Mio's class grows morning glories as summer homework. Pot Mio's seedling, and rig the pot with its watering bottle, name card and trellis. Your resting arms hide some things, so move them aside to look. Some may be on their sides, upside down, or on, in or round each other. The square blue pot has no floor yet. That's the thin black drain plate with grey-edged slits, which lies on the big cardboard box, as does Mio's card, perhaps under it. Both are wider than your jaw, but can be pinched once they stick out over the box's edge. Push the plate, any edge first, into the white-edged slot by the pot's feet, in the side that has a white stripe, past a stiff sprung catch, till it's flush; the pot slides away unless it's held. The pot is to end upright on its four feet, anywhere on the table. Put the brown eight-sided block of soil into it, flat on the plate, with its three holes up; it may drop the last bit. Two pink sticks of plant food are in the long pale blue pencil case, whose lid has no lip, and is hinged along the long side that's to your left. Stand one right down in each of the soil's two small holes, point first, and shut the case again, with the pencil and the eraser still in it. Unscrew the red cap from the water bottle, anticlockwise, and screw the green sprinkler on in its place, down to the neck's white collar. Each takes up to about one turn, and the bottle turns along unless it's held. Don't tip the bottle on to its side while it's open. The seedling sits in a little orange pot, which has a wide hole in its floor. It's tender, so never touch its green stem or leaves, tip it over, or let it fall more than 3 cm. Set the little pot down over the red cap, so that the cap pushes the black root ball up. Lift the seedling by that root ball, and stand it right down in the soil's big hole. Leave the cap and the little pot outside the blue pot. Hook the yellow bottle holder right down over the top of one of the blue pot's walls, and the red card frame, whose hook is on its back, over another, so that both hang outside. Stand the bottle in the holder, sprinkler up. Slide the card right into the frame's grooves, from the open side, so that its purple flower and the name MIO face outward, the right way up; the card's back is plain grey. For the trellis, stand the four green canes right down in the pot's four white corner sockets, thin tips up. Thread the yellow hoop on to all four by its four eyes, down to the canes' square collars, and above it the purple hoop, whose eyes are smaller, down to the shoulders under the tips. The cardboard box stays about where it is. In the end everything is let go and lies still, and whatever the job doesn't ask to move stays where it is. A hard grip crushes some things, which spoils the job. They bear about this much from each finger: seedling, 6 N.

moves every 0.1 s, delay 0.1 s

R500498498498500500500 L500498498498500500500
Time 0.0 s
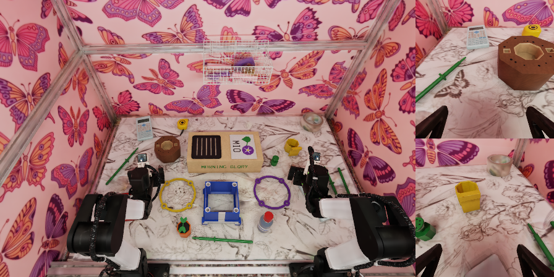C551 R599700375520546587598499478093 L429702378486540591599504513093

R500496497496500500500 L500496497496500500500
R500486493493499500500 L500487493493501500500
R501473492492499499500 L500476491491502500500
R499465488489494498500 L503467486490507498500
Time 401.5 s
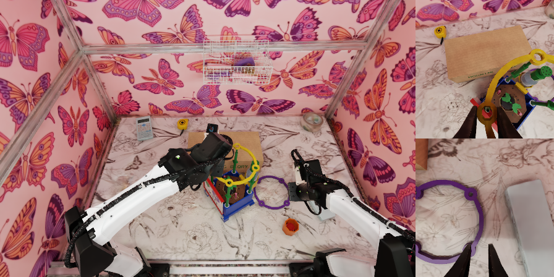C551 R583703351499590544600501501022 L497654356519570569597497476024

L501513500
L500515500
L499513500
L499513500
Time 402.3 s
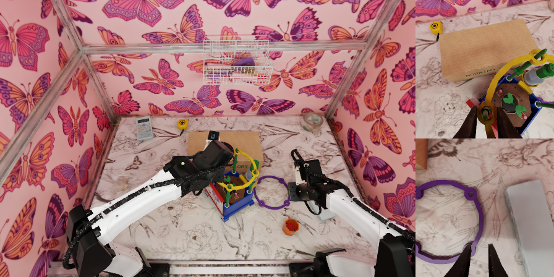C551 R583703351499590544600501501022 L498663356519570568597498475024

L499516502501499497490
L500521503502499497490
L502523504502499497490
L501522503
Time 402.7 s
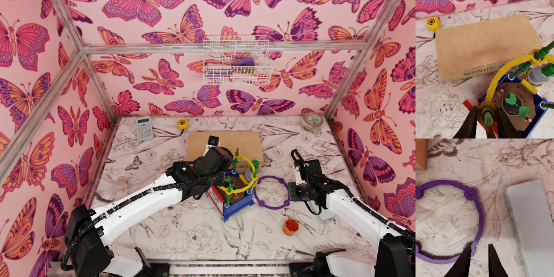C551 R583703351499590544600501501022 L498669356519570569597498475024

L500519502501499498490
L498512501500499499490
L496508499499500500490
L496504499
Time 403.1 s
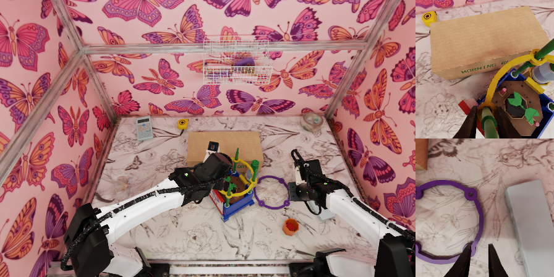C551 R583703351499590544600501501022 L498675356519570569597497475024

L496504499
L497503499
L497504499
L496503499
L497503499
hold
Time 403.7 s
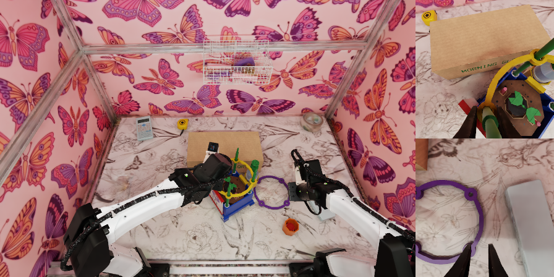C551 R583703351499590544600501501022 L497675356519570569597498475024

hold
hold
hold
R499503505501500500500 L500501500500500500514
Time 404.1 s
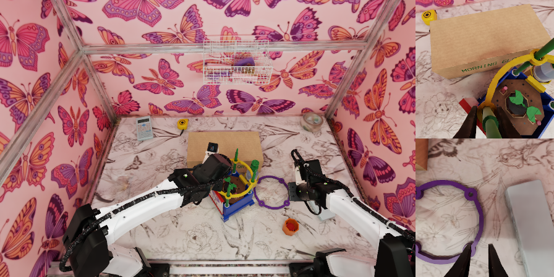C551 R583703351499590544600501501022 L497676355519570569597497475024

R498507510503500501500 L500500500500500500512
R498513515503500501500 L500500500500500500511
R498519518504500501500
R499524515 L498498495499500502500
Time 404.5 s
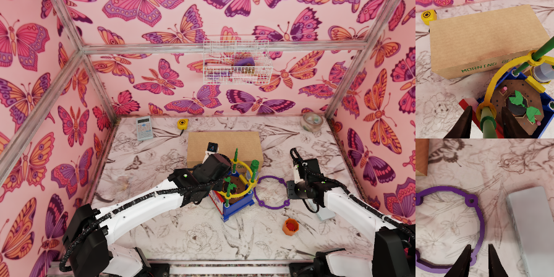C551 R582705355499589546600501501022 L497675356520570569597497475035

R500527511 L495495490
R501524506500499500500 L489489481498500504500
R501521504499499500500 L484482474498500504500
R501515498498499500500 L491483480499500502500
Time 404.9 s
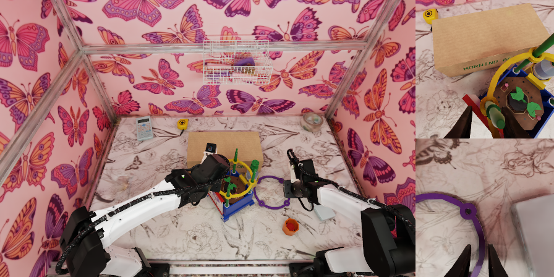C551 R582712359499588547600501500022 L495674353520571568597497475035

R501512493497499500500 L498485491501499500500
R501509491497499500500 L501491499
R502509490497499500500 L501495501
R502509490497499500500 L501496500
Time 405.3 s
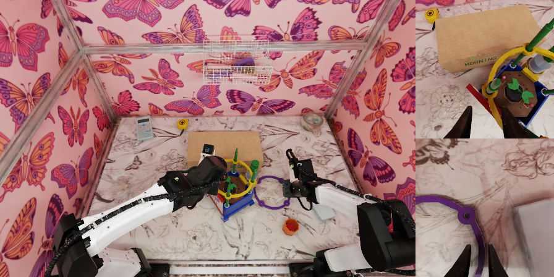C551 R582713360499588547600501501022 L494671350521571567597496474035

R501509490497499500500 L501496500
R501509491497499500500 L501496501
R501508491497499500500 L501496501
R500507492 L501497501
R500504495
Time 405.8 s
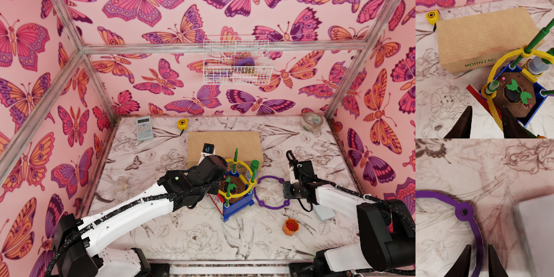C551 R583715358499589545600500501022 L494669350521570568597496475035

R500502497 L500503500
L499502500
hold
hold
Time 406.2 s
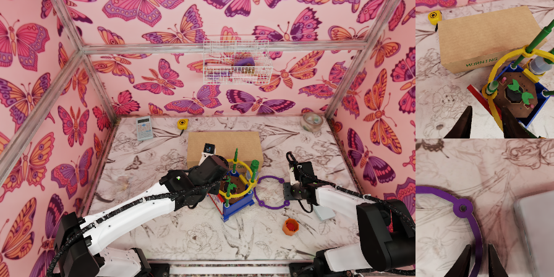C551 R583716358500589545600500501022 L494669350519571568597498475035

hold
R500500499500500500478 L498500498497504500500
R500500499500500500478 L496500496495508500500
R500500499499500500492 L489498489488518501500
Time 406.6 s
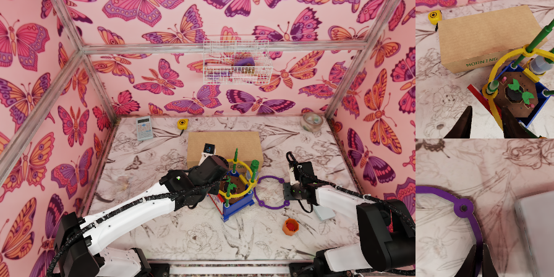C551 R583716358499589545600500501008 L494670349519571568597498475035

R500500499499501500493 L482494483482527502500
R500500499500501500493 L474487478479536501500
L471484473478542501500
R503496496498500500493 L468484471481546500500
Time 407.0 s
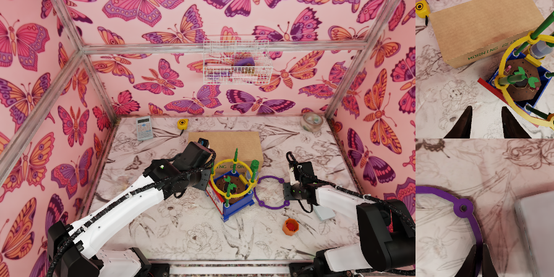C551 R583716358499589545600500501008 L486667350527581552591496459035

R505493493 L468484470484549497500
R513488490497500501493 L468486475493549491500
R519484490 L469487479499548485500
R518473489497498501493 L471490482508544479500
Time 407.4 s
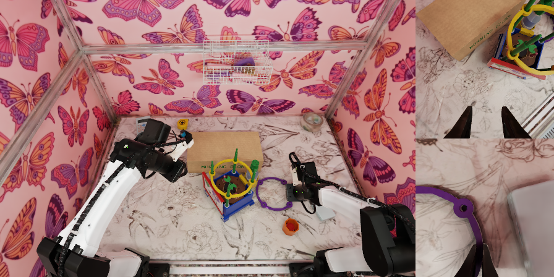C551 R586714355500591542600500499008 L470661350541586531573490432035

R513464487496497500493 L474487487515540473500
R505450490496496500493 L477488489520533468500
R500441492497496500493 L479491490522528464500
R496439494497496500493 L481497493523524467500
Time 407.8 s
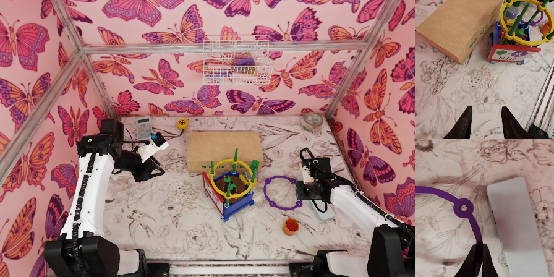C551 R591703352500592540600500499008 L454660351563574525550487414035

R492440494497496500493 L481498497525520471500
R490442494497496500493 L489497496521516478500
R488441494497496500493 L498497494517510484500
R491460493498497500493 L508492491510506487500
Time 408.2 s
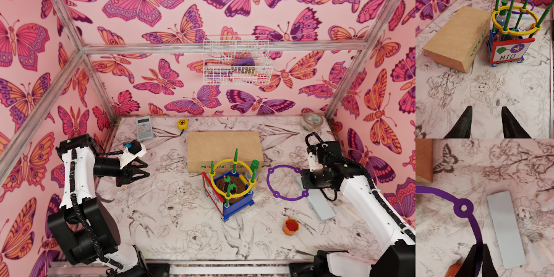C551 R590683353500591541600500502008 L444664353578558525533497406035

R495479493498498500493 L511489491504503487500
R498498492496499500493 L510489492500500487500
R498498496 L510490492498499487500
R498496500 L510490492497498486500
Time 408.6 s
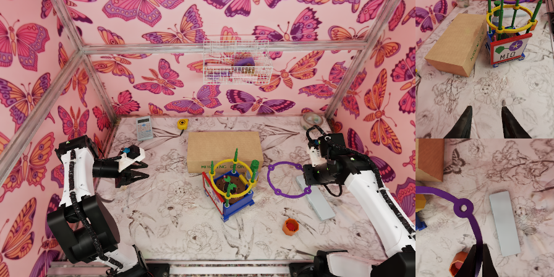C551 R589677351499592538600500504008 L445664352579555525526506404035

R497495502 L510490492496497486500
R497495504 L509490493495497487500
R497495504 L509490493495498489500
R498496504 L508491492494499491500
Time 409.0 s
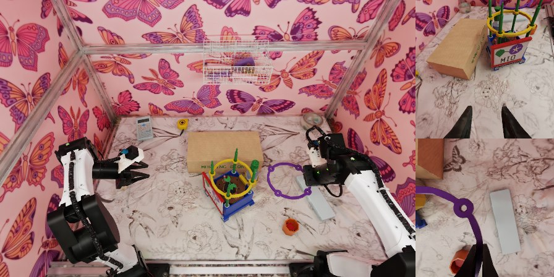C551 R588676351499593538600500504008 L445663353582551526527506404035

R499498503 L507494491493499493500
R500499502 L506495490492499494500
L505497490492500495500
L505497489492500496500
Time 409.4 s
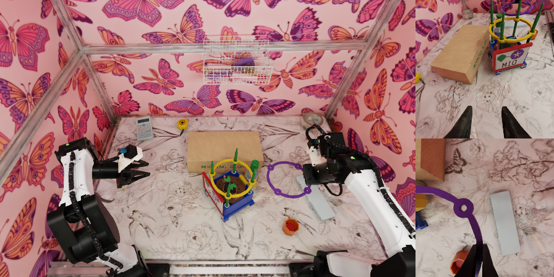C551 R588676351499592538600500505008 L446662353583547528528507404035

L505498489491500496500
L505498489491500497500
L505498489491500497500
L505498489492500497500
L505498489492500497500
L505498489492500497500
R500494499 L505498489492500497500
R500489498 L505498489492500497500
R500475494501500500493 L505498489492501497500
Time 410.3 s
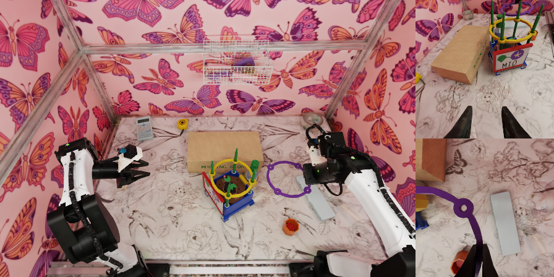C551 R588675352498592539600500505008 L446662353584547528529507404035

R501465489 L505498489492501497500
R502448486501501499493 L505498489492501497500
R502438484502501499493 L505497489492501497500
R495439487502499499492 L505498489492501497500
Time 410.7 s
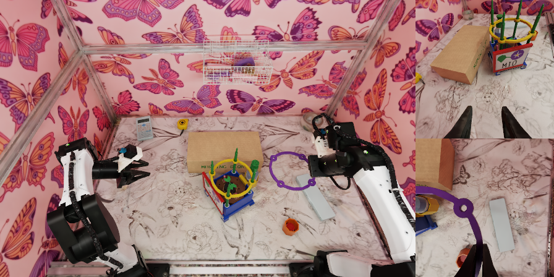C551 R588663353498590544600500505008 L446662353584547528529507404035

R488447490501497498493 L505497489492501497500
R471468497499493498492 L506497489492500496500
R459482503499490497492 L506497490492500496500
R443501508497487497492 L506496490493500496500
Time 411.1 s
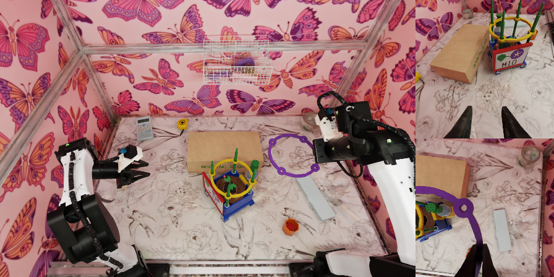C551 R580639353493584553599500513008 L446662353583548528528506404035

R435511513497485498492 L506496490493500496500
R429518514496484498492 L505496490493500496500
R427518515497484499492 L505496490493500496500
R433514514498485499492 L505496490493500496500
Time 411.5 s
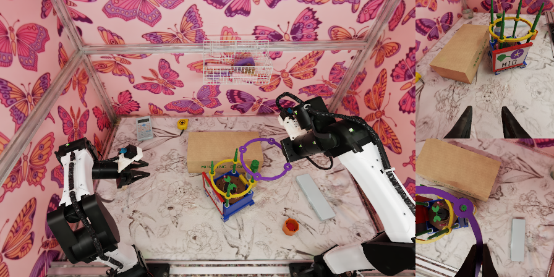C551 R556643357483588545593500536008 L446662353583548528528506404035

R440512513499486499493 L506496490493500496500
R457509510500490500492 L506496490493500496500
R469508508500493500492 L505496490493500496500
R483509506501496500492 L505496490493500496500
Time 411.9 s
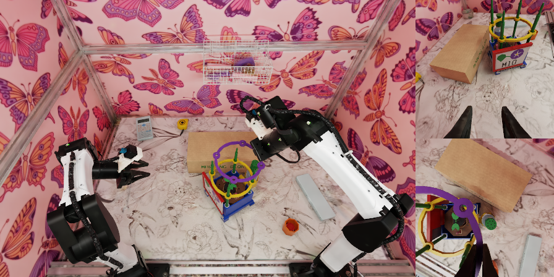C551 R537648361478589539587500549008 L446662353583548528528506404035

R490510506503498501492 L505496490493500496500
R496509502502499500492 L506496490493500496500
R500510498500499498492 L506497490492500496500
R502503496 L506497490492500496500
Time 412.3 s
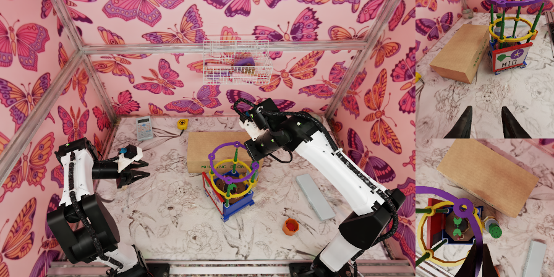C551 R534651363477589539586501551008 L446662353583548528528506404035

R502501497 L505497490493500496500
R502501497 L505496490493500496500
R502501497 L505496490493500496500
R502501497 L506497490493500496500
R502501497 L505497490493500496500
R502501497 L505497490493500496500
R502500498 L505496490493500496500
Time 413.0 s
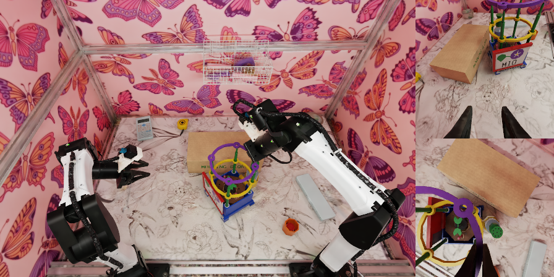C551 R533651362477589538586500552008 L446662353583548528529506404035

R502499499 L506496490493500496500
R501499500 L506497490493500496500
L505496490493500496500
L505497490493500496500
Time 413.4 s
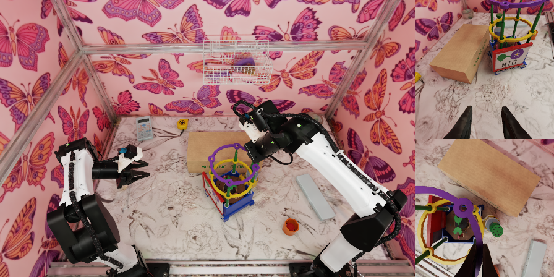C551 R534651362476589539585500552008 L446662353583548528529506404035

L505497490493500496500
R502503501 L506497490492500496500
R502505502500501501492 L506497490493500496500
R502506501 L506497490493500496500
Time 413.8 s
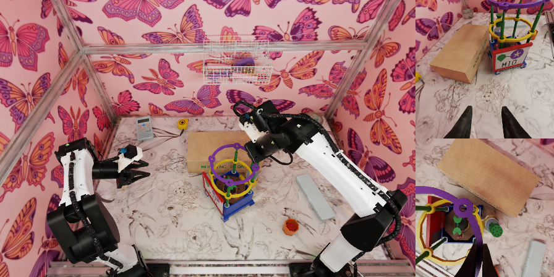C551 R534652362477589539585500552008 L446662353583548528529506404035

R502505502 L505497490493500496500
R500504502 L505497490493500496500
R500504502 L505497490493500496500
R500505502 L506497490493500496500
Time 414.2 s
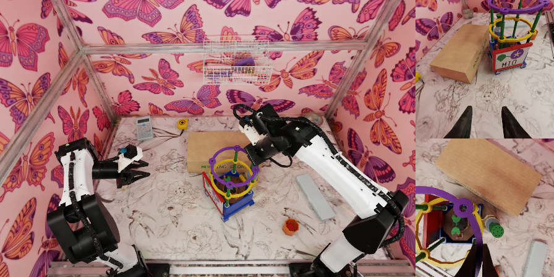C551 R534654361477589538585500552008 L446662353583548528529506404035

R500505502 L506497490493500496500
R499507503 L505497490493500496500
R499509504 L505497490493500496500
R501510502499501501493 L505497490493500496500
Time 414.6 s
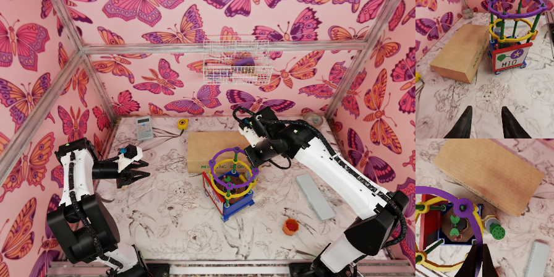C551 R534657362477589538585500552008 L446662353583548528529506404035

R502509501 L506497490493500496500
R501504501 L506496490493500496500
L505496490493500496500
L505496490493500496500
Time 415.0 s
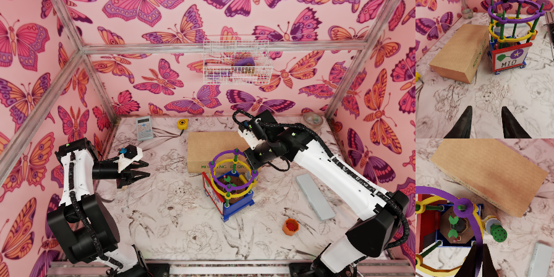C551 R534659362477589539585500552008 L446662353583548528529506404035

L505496490493500496500
L505496490493500496500
L505496490493500496500
L505496490493500496500
R502501500 L505496490493500496500
L505496490493500496500
L506496490493500496500
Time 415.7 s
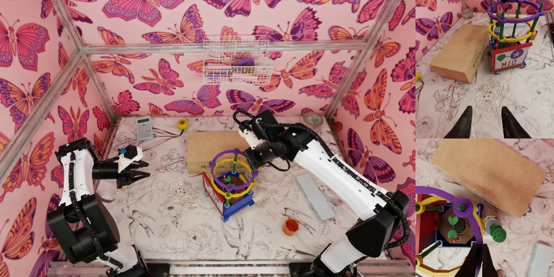C551 R534659362477589539586500552008 L446662353583548528528506404035

L505496490493500496500
L505496490493500496500
L505496490492500496500
R500500500499500499514 L505496490492500496500
R500500500499500499512 L505496490492500496500
R500500500499500499510 L505496490492500496500
L505496490492500496500
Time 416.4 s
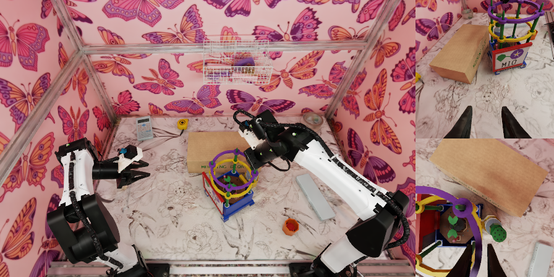C551 R534660362477589538586500552019 L446662353584547528528506404035

L505496490492500496500
R499499501 L505496490492500496500
R501496497 L505496490492500496500
R503493492498500499500 L505496490492500496500
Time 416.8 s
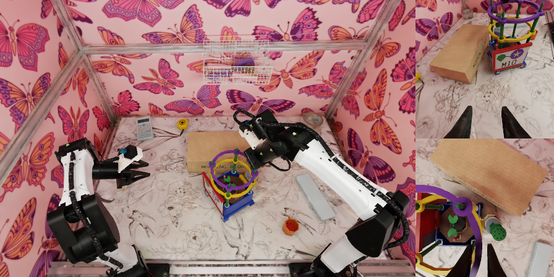C551 R535659361477590538586500552019 L446662353584547528528506404035

R511482485498499499500 L506496490492500496500
R518471480498499499500 L506497490492500496500
R529464481501496503500 L506497489492500496500
R539459482505492508500 L506497489492500496500
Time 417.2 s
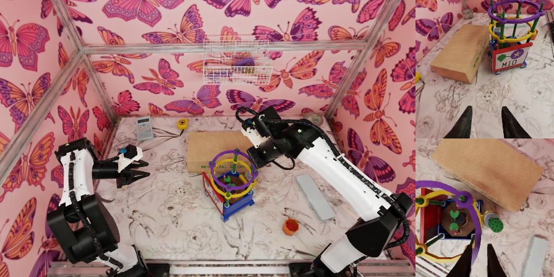C551 R537654359478590536586500551019 L446662353583547528528507404035

R552459480508488511500 L506497489492500496500
R556462477510484513500 L506497489492500496500
R554483478511481511500 L506497489492500496500
R548500482512479510500 L505497489493501496500
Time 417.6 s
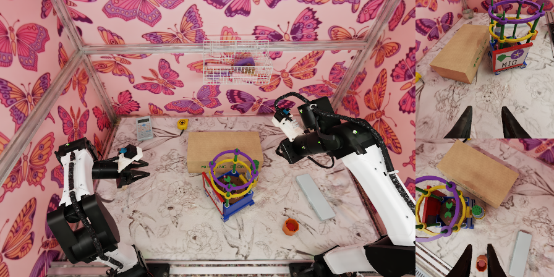C551 R558640355467583545584504553019 L446662353583547528529506404035

R542520486512478508500 L505497490493500496500
R539526491514478508500 L505497489493501496500
R534529492514480507500 L506497489493501496500
R529528493513481505500 L506497489493501496500
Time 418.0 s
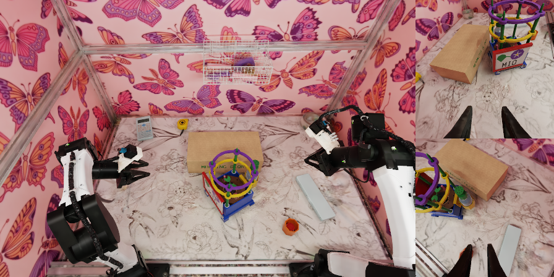C551 R577645351460578547581506559019 L446662353583547528529506404035

R518521494512483503500 L506497489493500496500
R511516495510486501500 L505497490492500496500
R501509497507489500500 L505497489492500496500
R497506498504492500500 L506497490492500496500
